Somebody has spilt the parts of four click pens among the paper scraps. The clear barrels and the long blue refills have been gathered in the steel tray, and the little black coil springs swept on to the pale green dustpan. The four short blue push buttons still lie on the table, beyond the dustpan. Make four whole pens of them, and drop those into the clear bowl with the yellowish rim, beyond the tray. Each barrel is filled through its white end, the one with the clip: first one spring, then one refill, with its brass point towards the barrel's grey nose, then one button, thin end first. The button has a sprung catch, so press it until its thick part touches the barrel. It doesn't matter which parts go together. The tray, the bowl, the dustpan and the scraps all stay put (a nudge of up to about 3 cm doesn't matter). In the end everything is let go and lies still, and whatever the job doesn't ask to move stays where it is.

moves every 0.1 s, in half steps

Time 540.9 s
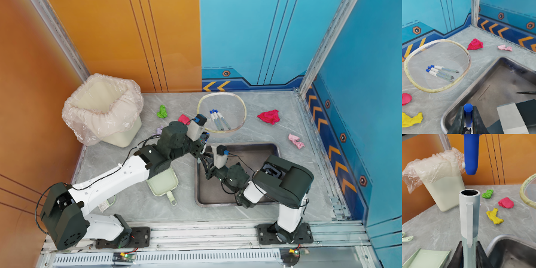C557 R495692354430503571568530567014 L503665360563545563571500429011

L497504502
L498504501
L500504500
L500504500
L500504500
L500504500
L500504500
L499510498
L496514498
L495518496
L492524496
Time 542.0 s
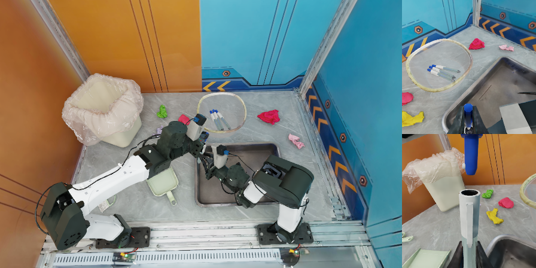C557 R495692354430503571568530567014 L502665360563545564571500430011

L494524495
L497516495
L499504498
hold
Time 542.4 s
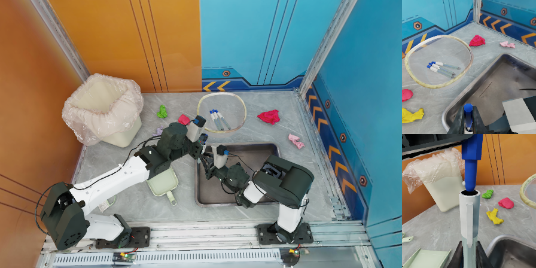C557 R495692354430502571568530567014 L501667360562547563571500430011

hold
hold
hold
hold
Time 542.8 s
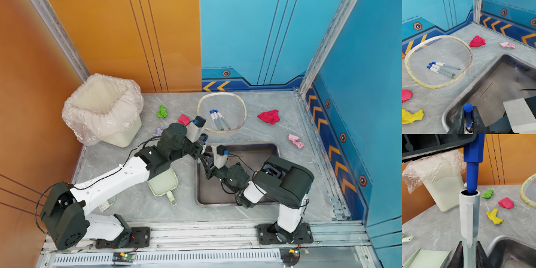C557 R495692354430502571568530567014 L501668360562546564571500430011

hold
hold
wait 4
L499498496
L502494492
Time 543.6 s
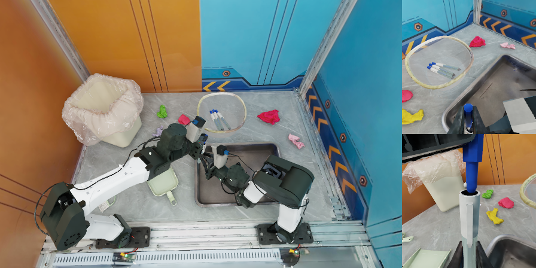C557 R495692354430503571568530567014 L501668360562545564571500430011

L503496493
L503496493
L504500495
L504502495
L504500495
L504502495
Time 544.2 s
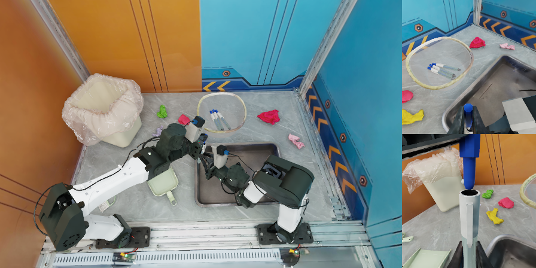C557 R495692354430503571568530567014 L501667360563545564571500430011

L504500495
L502500496
hold
L502496499
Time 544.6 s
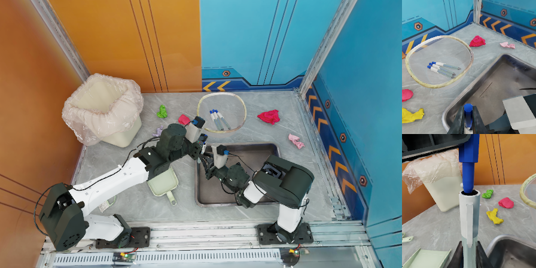C557 R495692354430502571568530567014 L501668359562546564571500430011

L502496499
L502496499
L502496499
L501496502
L501496502
L499496503
L499496503
L501496502
L501496502
L501496502
L501496502
L501496502
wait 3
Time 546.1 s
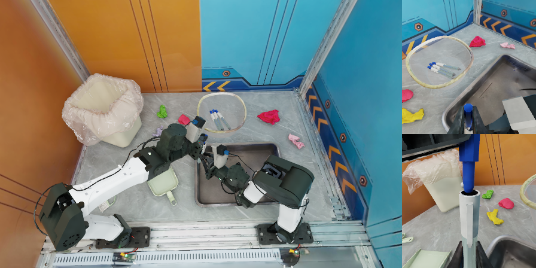C557 R495691354430502571568530567014 L501667359562545564572500430011

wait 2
L502502499
L502504499
L502506499
L502508499
L501514497
L498518497
L497528495
L494538492
L489550488
L486554487
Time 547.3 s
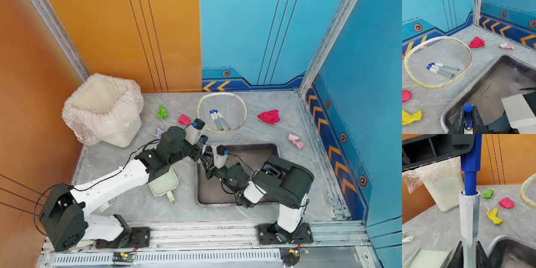C557 R495692354429503571568530567014 L501669359563543565571500430011

L485562486
L488560489493500507491
R500494500 L488556489491500508491
R500490500 L489554488490500510491
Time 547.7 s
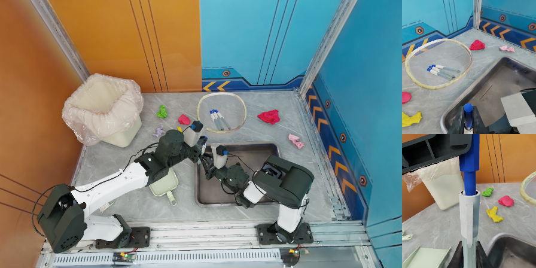C557 R495693354429504571568530566014 L501670359564540566572500430011

R500492500 L489554488490500510491
R500492500 L494534495488500511491
R500490500 L499512498488500511491
R500492500 L499512498488500511491
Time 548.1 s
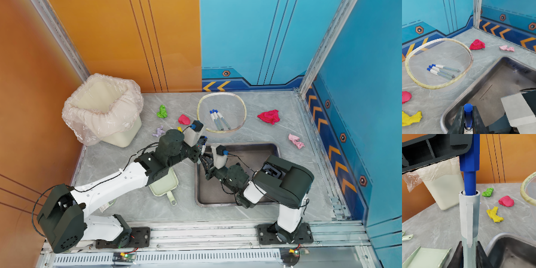C557 R495692354429503571568530567014 L501669358564541565572500430011

R500492500 L499514498490500510491
L499520498493500507491
L499522498493500507491
L499522498495500506491
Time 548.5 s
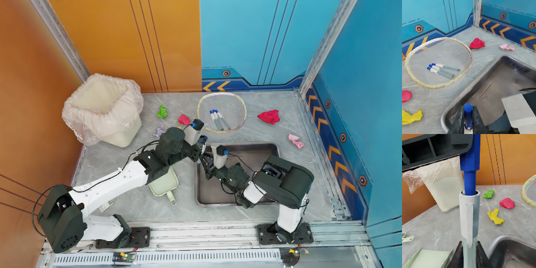C557 R495691354429502571568530567014 L501668358563543565572500430011

L497522499495500506491
L497522499496500505491
L499520498496500505491
L497516499
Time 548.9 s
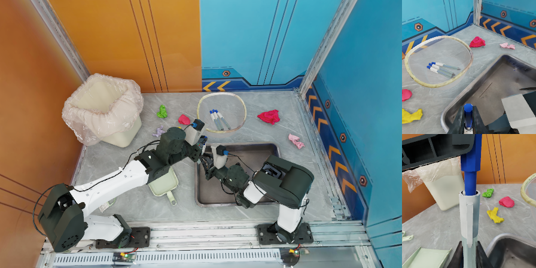C557 R495692354429503571568530567014 L501669359563544565572500430011

R500496500 L499514498
R500494500 L499512498
R500492500 L499510498
R500490500 L499508498
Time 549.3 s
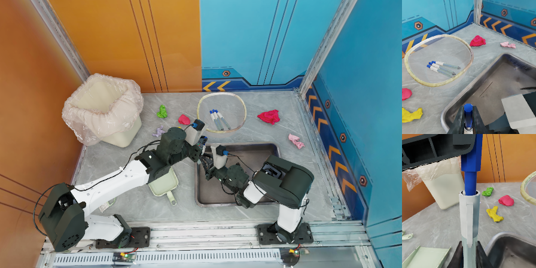C557 R495693354429504571568530567014 L501670359562544565572500430011

R500490500 L498508497
R500490500 L498508497
R500488500 L499506498
R500488500 L498506497
R500490500 L499506498
R500488500 L499506498
R500488500 L499506498
R500488500 L499506498
R500488500 L499506498
R500488500 L499506498
R500488500 L499506498
R500488500 L499506498
R500488500 L498512497
R500488500 L495520496
R500488500 L492538491
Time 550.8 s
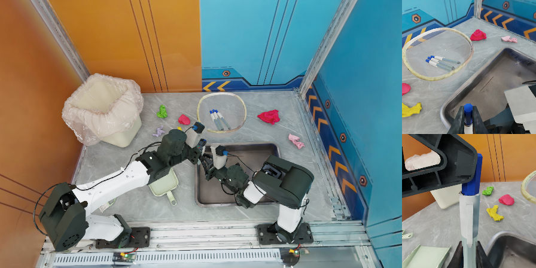C557 R495694353429505570568530567014 L500674358561547564572500431011

R501488502 L492532491
R501482502503500505490 L490536490
R501474502507500507490 L492526491
R499466503510502510490 L493520493
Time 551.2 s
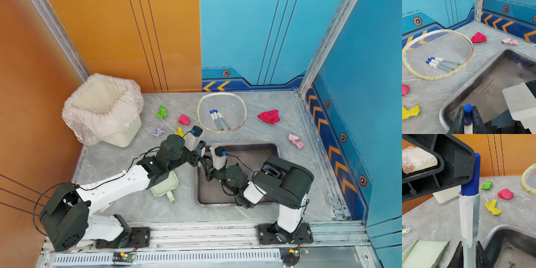C557 R495696353429510570569530566014 L499677358562543565572500431010

R499464503511502512490 L494516492495502503491
R499462503511502512490 L494516492495502503491
R499462503511502512490 L502484499495502503491
R499462503511502512490 L507452507495502503491
